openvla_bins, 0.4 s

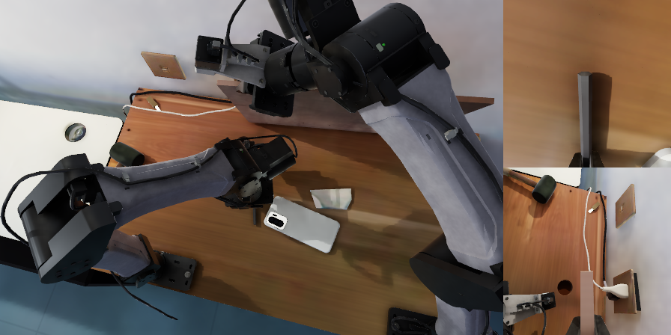R -13 -129 474, -56 -6 83, 12 -99 1, 9. L 5 75 714, 12 32 94, 99 -7 -10, 6. Camera 712, -11 -33 -94

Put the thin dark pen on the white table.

128 128 128 128 128 128 15 109 117 111 128 128 132 0
